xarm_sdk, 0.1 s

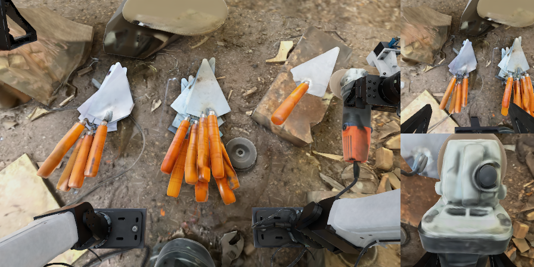R 282 -396 166, 12 2 -99, -13 -99 -3, 58. L 272 271 423, 44 -2 -90, 0 -100 2, 95. Camera 59 -4 667, 29 0 -96, -1 -100 0
right.set_servo_cartesian([281.5, -396.3, 165.9, -178.1, -6.7, -7.6])
right.set_gripper_position(517)
left.set_servo_cartesian([271.6, 271.1, 423.0, 178.5, -26.4, 0.7])
left.set_gripper_position(850)

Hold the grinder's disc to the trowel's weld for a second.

right.set_servo_cartesian([313.2, -452.9, 161.9, -183.7, -12.0, -17.9])
right.set_gripper_position(149)
left.set_servo_cartesian([271.5, 271.1, 423.0, 178.5, -26.4, 0.7])
